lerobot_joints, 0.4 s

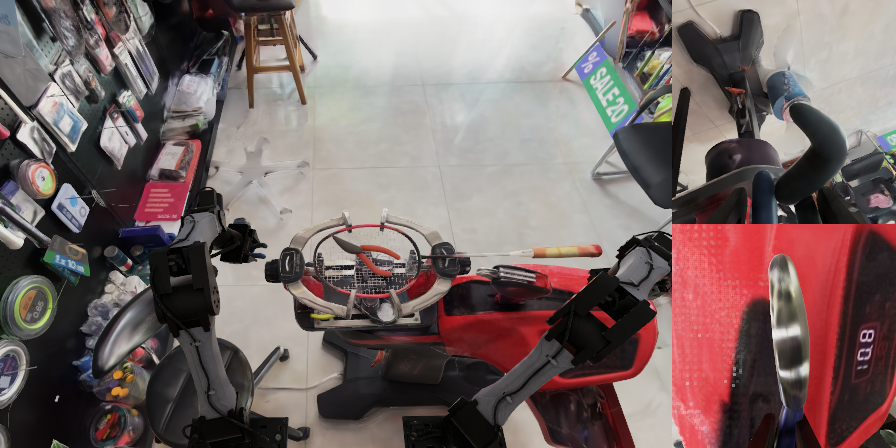R joints -53 134 114 -62 6 36, 282 -622 970, 0 -14 -99, -100 -1 0, 13. L joints 10 126 92 -46 25 -69, 454 242 952, 21 -39 -90, 94 -17 30, 45. Camera -90 4 1902, 55 1 -83, -1 -100 -2
{"right_j1.pos": -52.8, "right_j2.pos": 134.4, "right_j3.pos": 113.5, "right_j4.pos": -61.9, "right_j5.pos": 5.6, "right_j6.pos": 36.3, "right_grip.pos": 14, "left_j1.pos": 10.0, "left_j2.pos": 126.5, "left_j3.pos": 91.9, "left_j4.pos": -45.7, "left_j5.pos": 25.3, "left_j6.pos": -68.5, "left_grip.pos": 49}

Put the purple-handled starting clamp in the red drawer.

{"right_j1.pos": -52.8, "right_j2.pos": 132.2, "right_j3.pos": 115.5, "right_j4.pos": -65.4, "right_j5.pos": 6.0, "right_j6.pos": 36.4, "right_grip.pos": 0, "left_j1.pos": 10.0, "left_j2.pos": 126.5, "left_j3.pos": 91.9, "left_j4.pos": -45.7, "left_j5.pos": 25.3, "left_j6.pos": -68.5, "left_grip.pos": 0}
